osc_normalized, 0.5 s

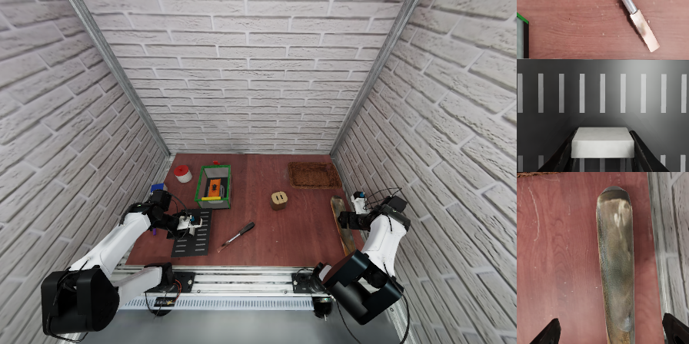R 218 -468 142, 42 -2 -91, -6 -100 0, 95. L 191 242 83, 8 -45 -89, -100 -7 -5, 50. Camera -52 -55 810, 62 -1 -78, 0 -100 1

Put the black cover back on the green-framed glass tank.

[0.000, 0.000, 0.000, 0.000, 0.000, 0.000, -0.99, 0.109, -0.024, 0.618, 0.001, -0.108, 0.000, 0.81]
